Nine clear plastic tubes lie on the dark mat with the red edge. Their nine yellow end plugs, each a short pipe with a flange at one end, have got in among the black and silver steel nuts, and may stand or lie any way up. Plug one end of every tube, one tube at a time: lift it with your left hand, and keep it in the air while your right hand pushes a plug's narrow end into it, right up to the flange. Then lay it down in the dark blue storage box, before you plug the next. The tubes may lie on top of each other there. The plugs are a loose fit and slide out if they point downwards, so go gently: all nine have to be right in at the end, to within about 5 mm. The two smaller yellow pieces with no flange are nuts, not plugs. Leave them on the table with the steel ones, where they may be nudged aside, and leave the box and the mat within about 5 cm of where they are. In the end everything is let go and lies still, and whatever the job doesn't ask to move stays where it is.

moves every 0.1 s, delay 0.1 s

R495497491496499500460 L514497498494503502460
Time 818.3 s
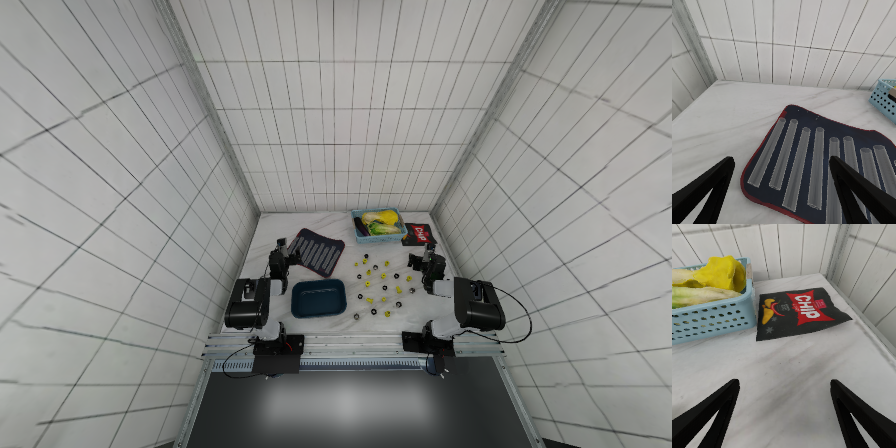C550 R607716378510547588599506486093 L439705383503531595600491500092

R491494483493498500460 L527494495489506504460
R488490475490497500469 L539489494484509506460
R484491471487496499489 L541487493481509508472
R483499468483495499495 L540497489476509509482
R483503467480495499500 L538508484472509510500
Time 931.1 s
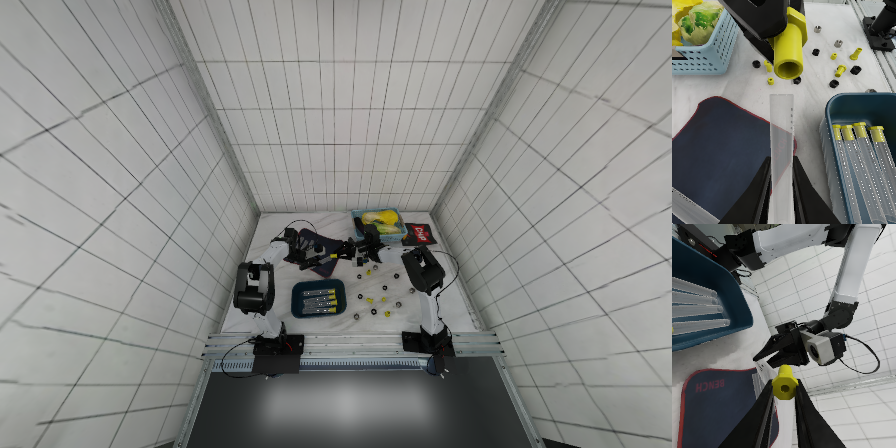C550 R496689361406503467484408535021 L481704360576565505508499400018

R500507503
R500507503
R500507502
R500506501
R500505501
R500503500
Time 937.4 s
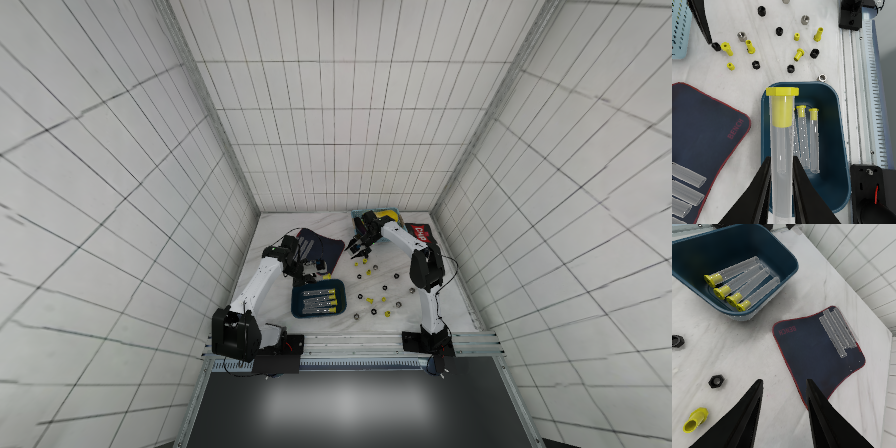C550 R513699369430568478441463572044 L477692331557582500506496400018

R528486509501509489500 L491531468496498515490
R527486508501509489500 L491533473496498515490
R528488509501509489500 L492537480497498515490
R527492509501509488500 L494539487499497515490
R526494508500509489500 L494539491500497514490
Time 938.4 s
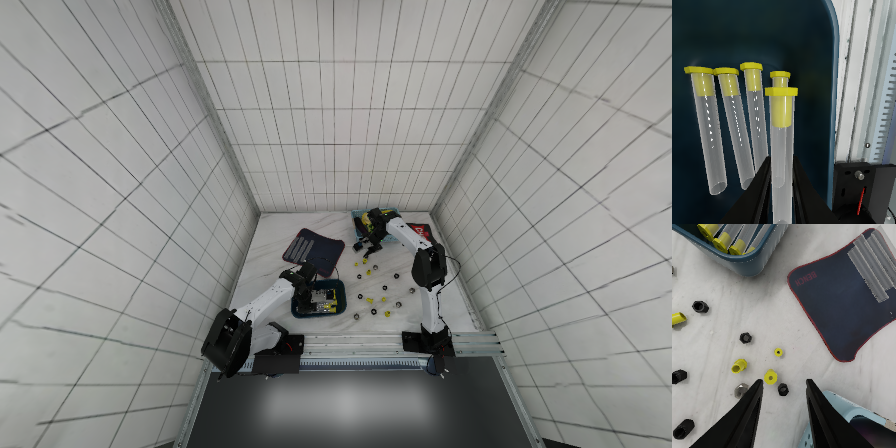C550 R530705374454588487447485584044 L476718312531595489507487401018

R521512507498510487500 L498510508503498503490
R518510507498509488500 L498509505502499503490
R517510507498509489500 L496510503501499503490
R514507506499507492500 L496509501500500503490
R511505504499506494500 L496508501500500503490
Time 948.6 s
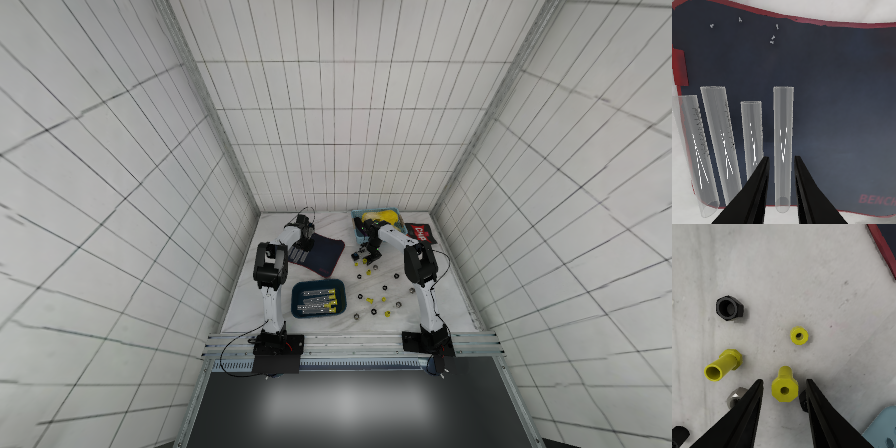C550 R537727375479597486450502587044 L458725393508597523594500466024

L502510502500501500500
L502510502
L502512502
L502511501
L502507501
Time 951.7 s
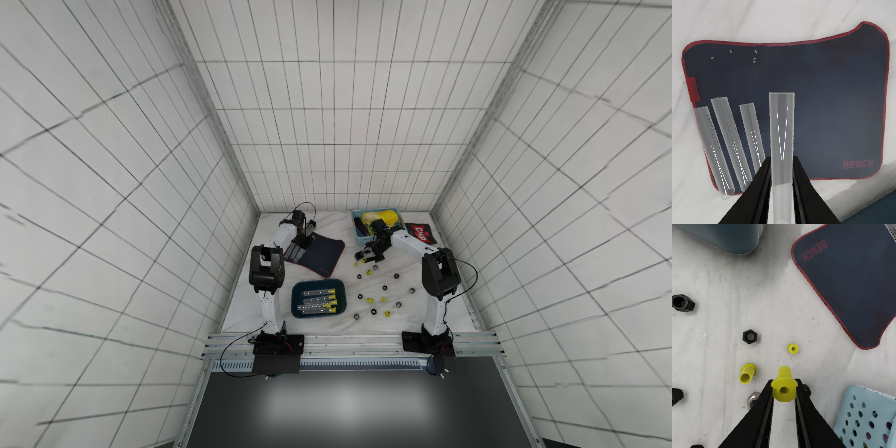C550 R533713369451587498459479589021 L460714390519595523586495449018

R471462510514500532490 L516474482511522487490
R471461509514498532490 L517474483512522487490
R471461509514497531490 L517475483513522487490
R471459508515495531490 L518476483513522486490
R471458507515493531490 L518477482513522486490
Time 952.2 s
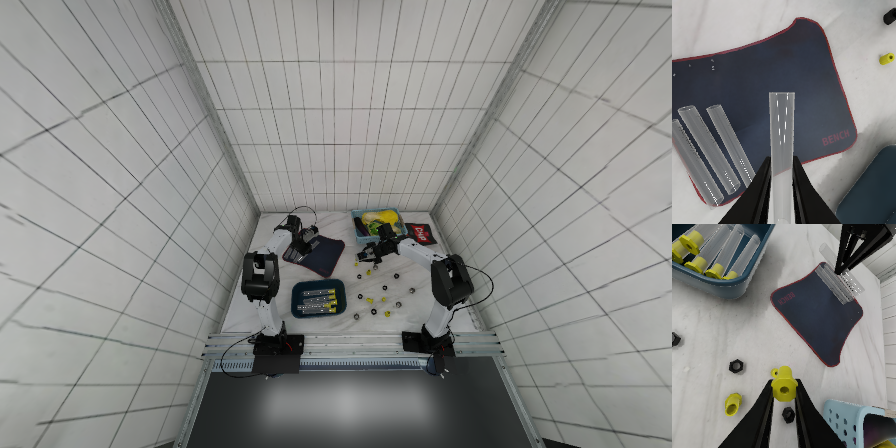C550 R525706367427568506469459586021 L465711381537590522569489429018

R472458505515491531490 L519478482513522486490
R472457504515490531490 L519478481513522486490
R472457501515488530490 L519478481513522486490
R471457499515486529490 L519479480512522486490
R471459498516484527490 L519480480512522485490
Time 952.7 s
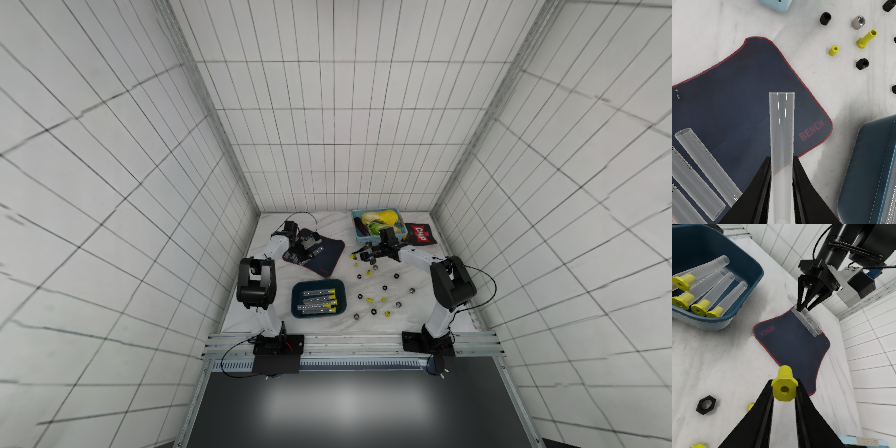C550 R517698367409541505478442579021 L470710373553583518547489413018

R471466496515483526490 L519481478512522485490
R470476492514481523490 L519481477512522485490
R470481491513480522490 L520481477512522485490
R479483493511485516490 L515480483509516488490
R480484493512485514490 L515481483508513489490
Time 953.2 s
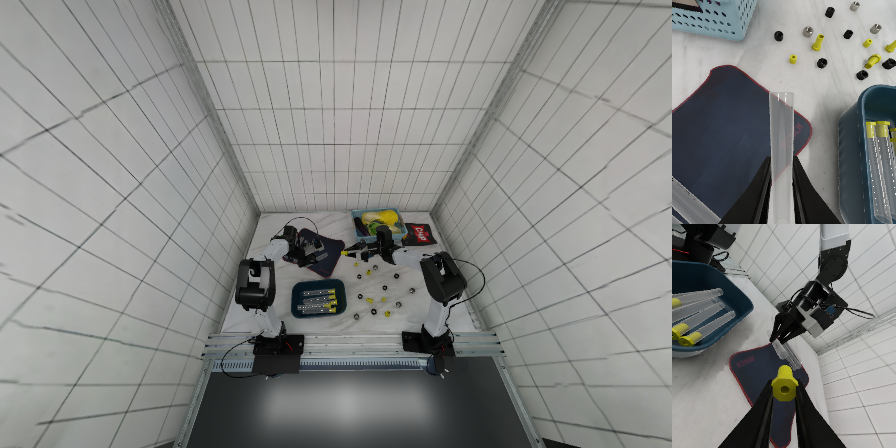C550 R507691366402515492483428567021 L476709366567574511523494403018

R482482495513486513490 L515482483506511490490
R480486496513486513490 L515484482505511490490
R485490497510490510490 L512484487504508492490
R488493497509492508490 L510484489503505493490
R489493499509493507490 L509485491502503494490
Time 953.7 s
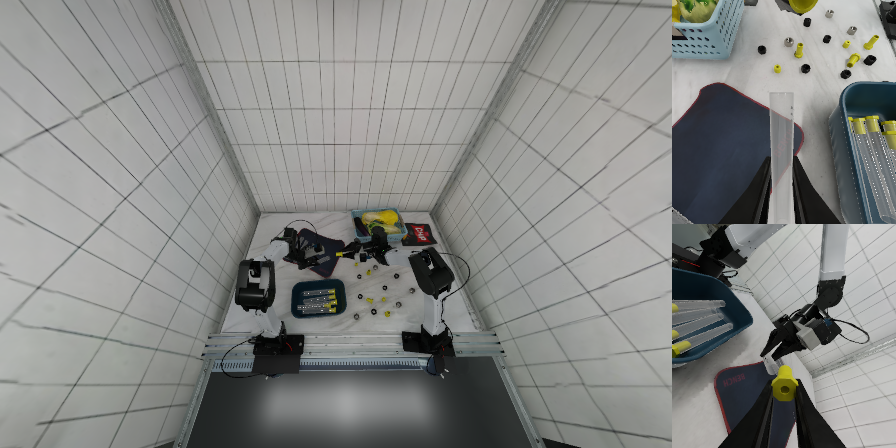C550 R502689363402505479483421559021 L478708362572569507512498401018

R488496500509493506490 L507485492501502494490
R488500500507493505490 L507484494502502495490
R489502499507494505490 L507484494502502495490
R490501499506495505490 L506487495501502496490
R492499500506496504490 L504492495500501497490
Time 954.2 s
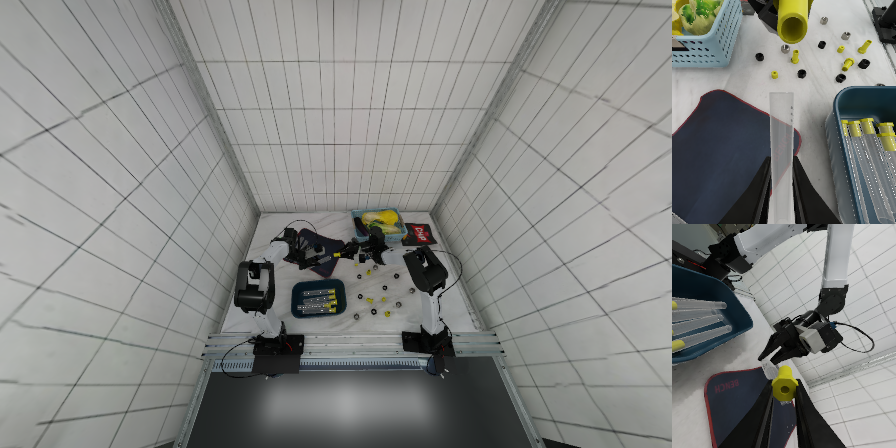C550 R499689363404502472483417553021 L479706361574567507510500400018

R493497500505497503490 L501498497
R495495501504498503490
R495497502504499503490
R495498502504499502490
R495499502503499502490
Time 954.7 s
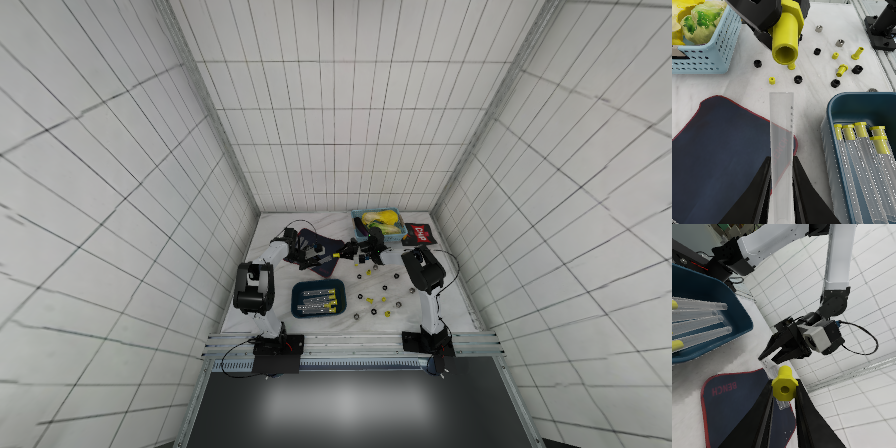C550 R499689362405501470483416551021 L480704360576565506509499400018

R496500501
R497500501
hold
hold
hold
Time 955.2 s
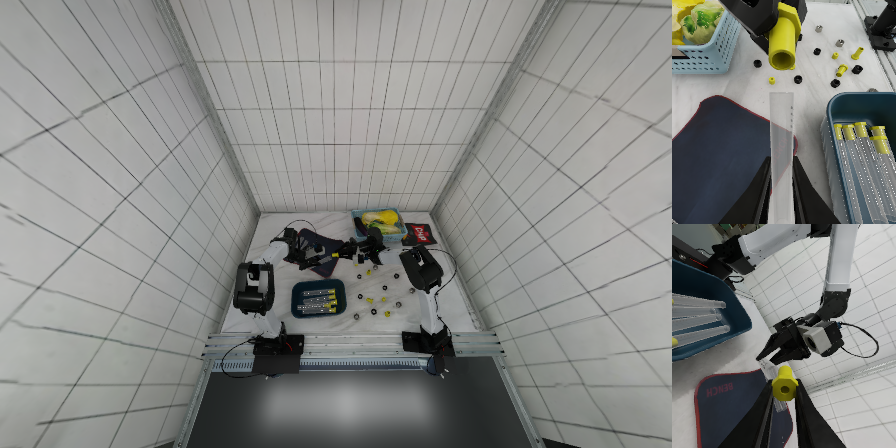C550 R498689363405500469484414549021 L480704360576565506509499400018

hold
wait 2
R498502499
R496504499
R494505499
R493506500501501499490
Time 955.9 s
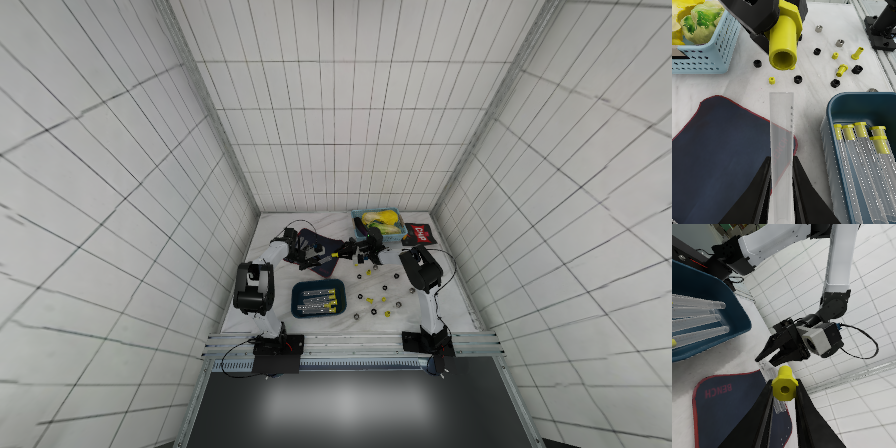C550 R497689362405500468484414549021 L480704360576565506509499400018

R495505501
R497503501
R499502502
R500501502
R500501502
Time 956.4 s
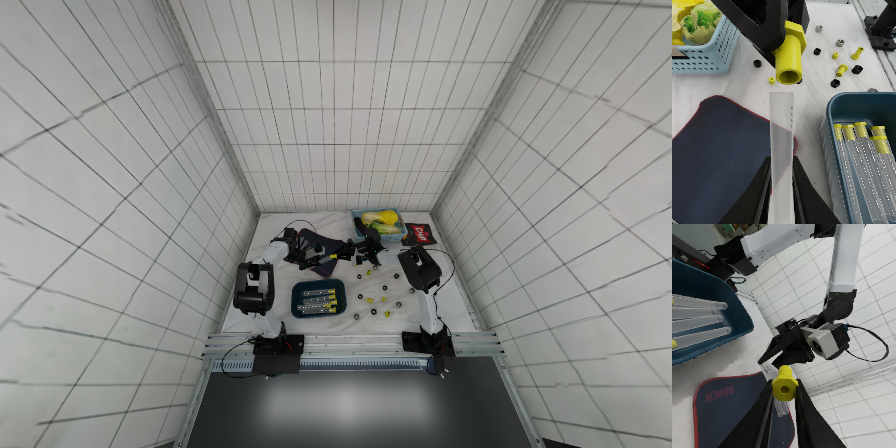C550 R496690362405500467483414549021 L480704360576565506509499400018

R500501502
hold
hold
hold
hold
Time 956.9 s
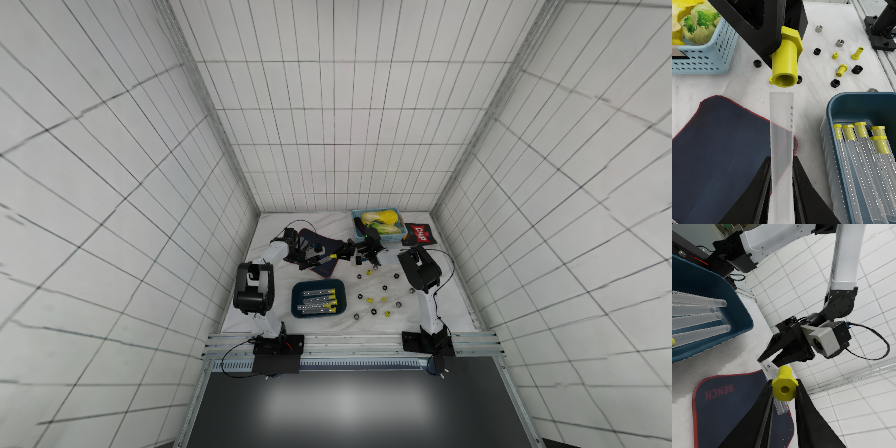C550 R495691362405501469483414548021 L480704360576565506509499400018

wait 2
R500501500499500500490
R500504500
R500507500498500499490
R500511501497500499490
R500515501496500498490
R500518501495500498490
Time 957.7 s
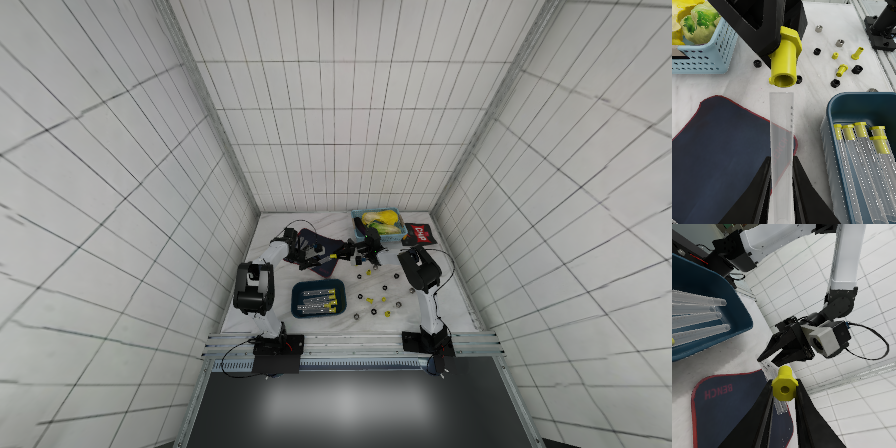C550 R495691362405501469484414548021 L480704360576565506509499400018

R499516499495500496490
R498514497495500495490
R497512496494501492490
R497509495493501490490
R497504496493501488490 L503496501
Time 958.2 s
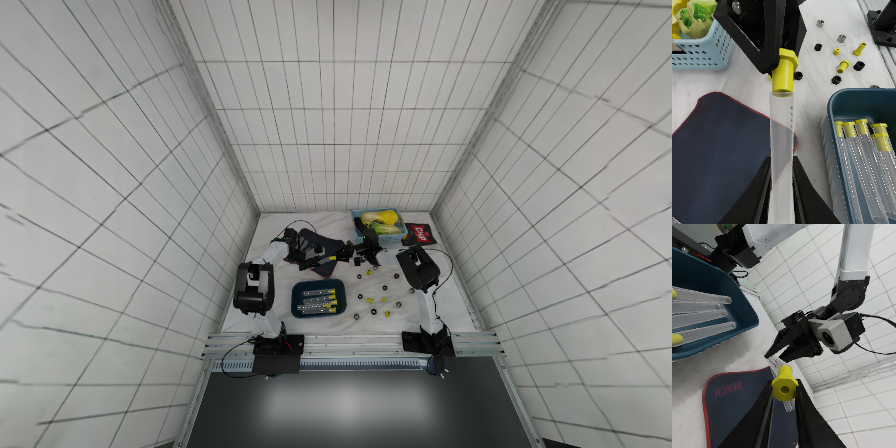C550 R495695362405504470480417551021 L479706360574567506509499400018

R498503496492502486490 L504494501500501497490
R498503496492502485490 L503495501500500497490
R498502495492503484490 L503495502
R498502496492504483490 L503495501
R497502496492504483490 L503495501
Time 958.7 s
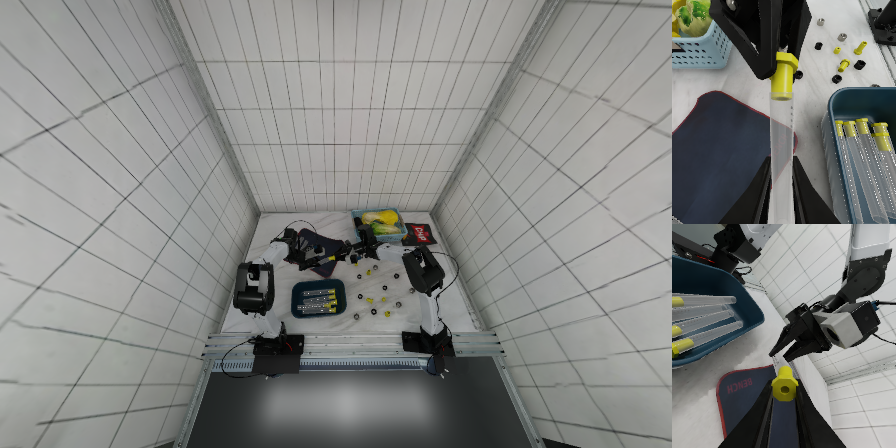C550 R494695362406517471469425558021 L479706360574567506509499400018

R497501496493504483490 L503495501
R496500497494504483490 L502496501
R496503497494505484490 L502497501
R496506498493505484490 L502498500
R496505498494504486490
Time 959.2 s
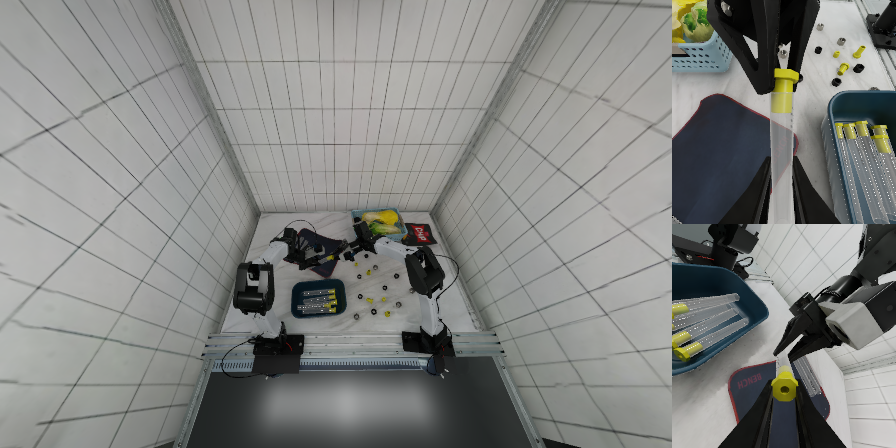C550 R491695362409532474459436565021 L480705360575565506509499400018

R495504499494504488490
R498504500495503491490 L498502500
R498505499496501495490 L498503500
R498505499497501497490 L498503500
R498505499497500498490 L498503500
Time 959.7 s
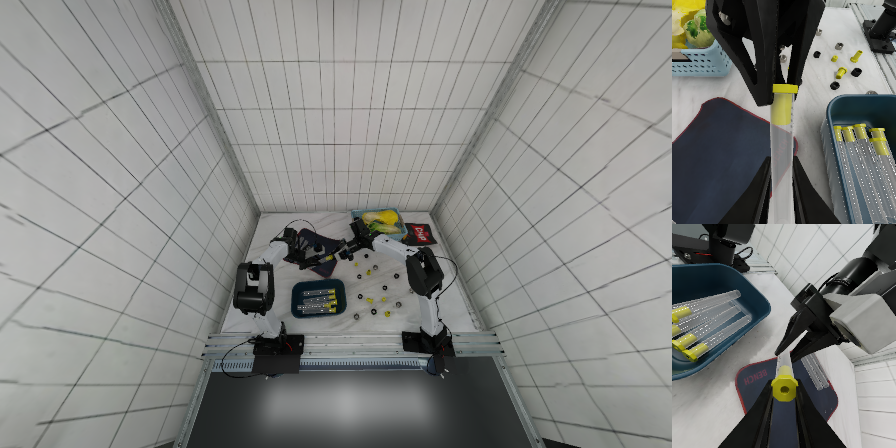C550 R490695362412541476455442568021 L481704360577564506509499400018

R498505499 L498503500
R498505499 L498503500
R498505499 L498503500
R498504499 L498503500
R499503499 L499502500
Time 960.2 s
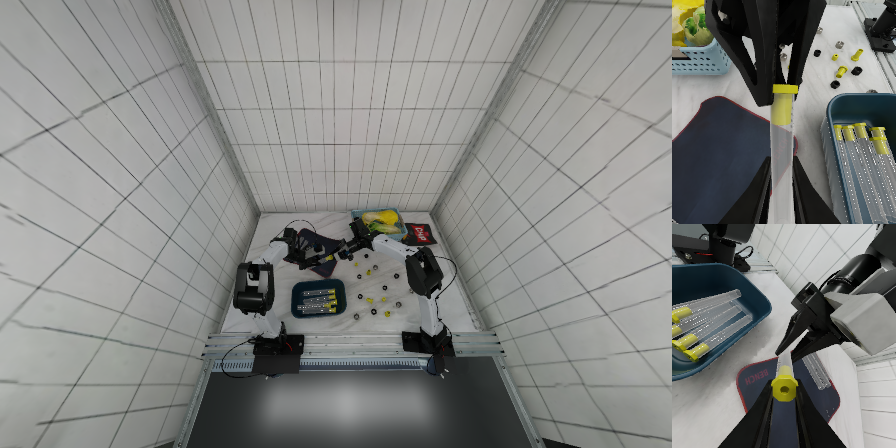C550 R490696362413542476454444569021 L480704360576565506509499400018

R500502499
hold
hold
hold
R500501500500500500534
R500500500500500500534
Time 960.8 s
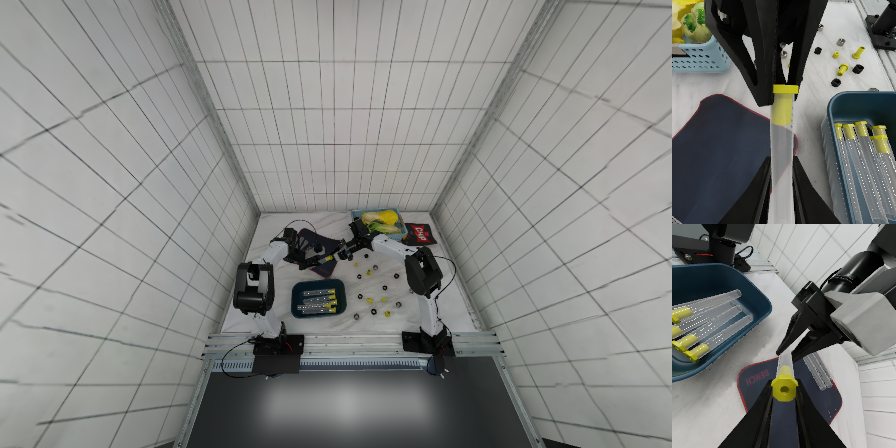C550 R490696362413542475454445569025 L480705360575566506509499400018

R505498501500500500524
R510493503
R520487506 L499492499
R527481508502500502500 L498484498
R535477507501504500483 L495475493500500503490
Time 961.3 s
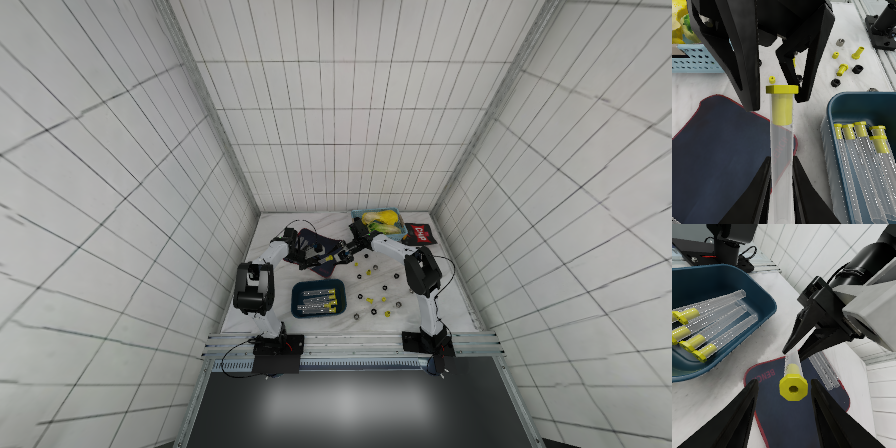C550 R492698362414544474452448571054 L480704360575566506509499400018

R540473502499509498483 L493468487500500506490
R540472490498513495490 L491468478500500510490
R540474482496516493500 L489474472499499513490
R538481481495519490500 L489487464497499515490
R536489482494521489500 L488496461495498517490
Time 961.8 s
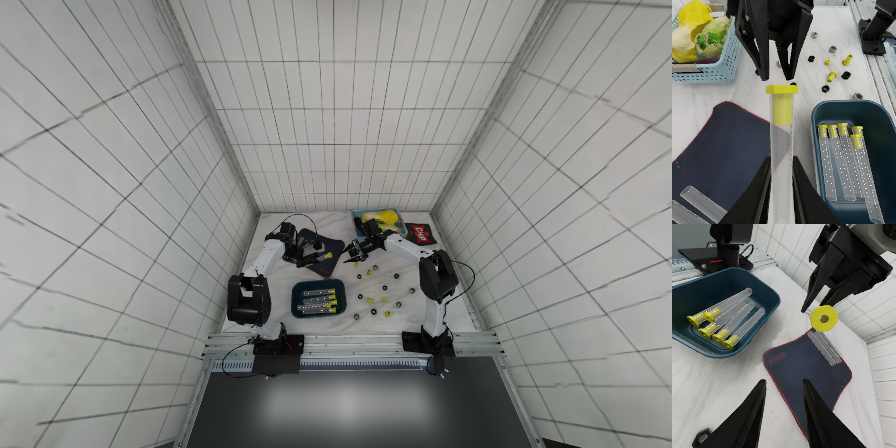C550 R506694360415549482458457580037 L479691355572569508509503400018

R535496483493523488500 L488508460495498517490
R535498484494524488500 L488518458494497518490
R534499484494524488500 L487529459494497518490
R533499483495524488500 L488532464495496518490
R531502482494524488500 L488536471496496518490
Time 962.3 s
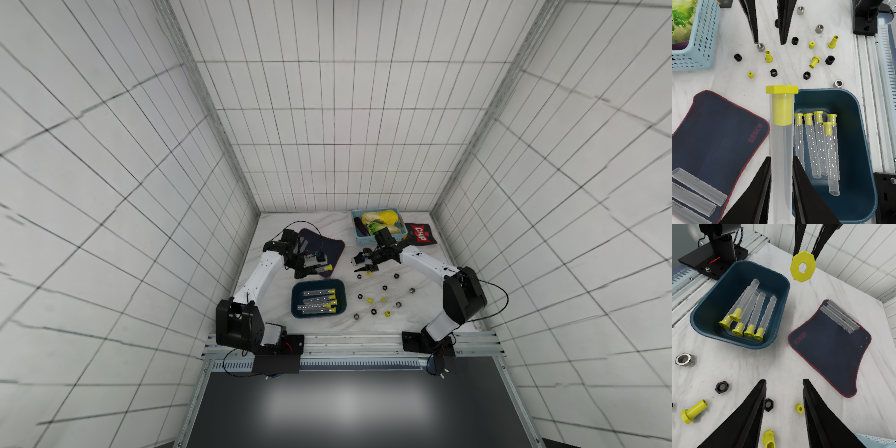C550 R518695349422562496474473593037 L478691340559580506508502400018

R531505480494524488500 L489539477497496518490
R530508477493524488500 L490541485499495518490
R530509476493523487500 L490543489500495518490
R529511477492524487500 L491543494502495518490
R529512477492524487500 L491542498502495517490
